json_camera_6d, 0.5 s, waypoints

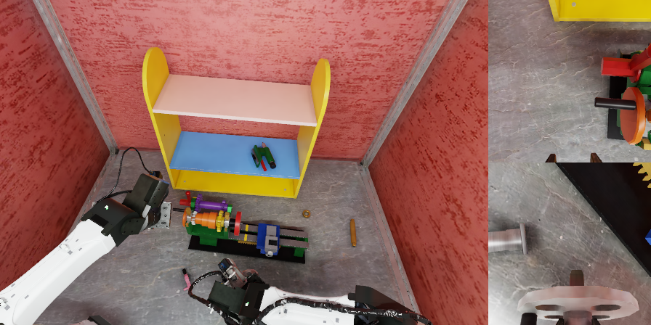R 15 362 761, 2 12 99, 74 -67 6, 18. L -247 143 743, -6 10 99, 100 5 5, 22. Camera 882, 3 -66 -75
{"right": {"position": [0.015, 0.362, 0.761], "rotation": [-0.673, -0.733, 0.101, 0.739, -0.671, 0.061], "gripper": 0.018}, "left": {"position": [-0.247, 0.143, 0.743], "rotation": [0.049, -0.994, 0.101, 0.997, 0.054, 0.050], "gripper": 0.022}}

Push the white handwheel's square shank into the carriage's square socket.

{"right": {"position": [0.051, 0.340, 0.766], "rotation": [-0.277, -0.955, -0.108, 0.957, -0.264, -0.122], "gripper": 0.000}, "left": {"position": [-0.247, 0.143, 0.743], "rotation": [0.050, -0.994, 0.102, 0.997, 0.055, 0.049], "gripper": 0.022}}
